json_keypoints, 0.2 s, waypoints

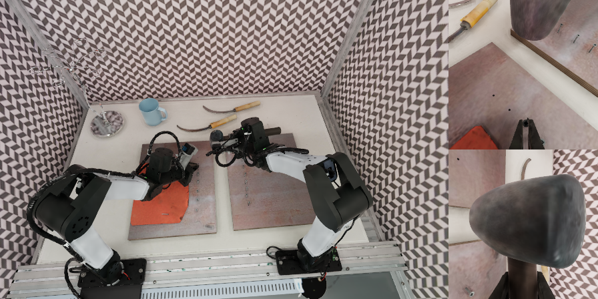R 421 -92 122, 70 43 -58, 61 7 79, 24. L 345 51 55, 53 -63 -56, -72 -69 8, 5. Camera -97 -43 847, 54 -2 -84, -5 -100 -1
{"right": {"points": [337.4, -142.7, 191.0, 407.5, -93.0, 104.4, 434.6, -90.0, 139.3]}, "left": {"points": [280.8, 126.3, 122.6, 336.0, 42.2, 55.8, 354.0, 59.4, 53.8]}}

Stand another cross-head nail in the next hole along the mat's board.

{"right": {"points": [337.1, -142.7, 190.7, 414.8, -92.2, 113.8, 427.0, -90.8, 129.6]}, "left": {"points": [280.7, 126.3, 119.4, 337.9, 45.1, 51.4, 352.2, 58.9, 49.8]}}
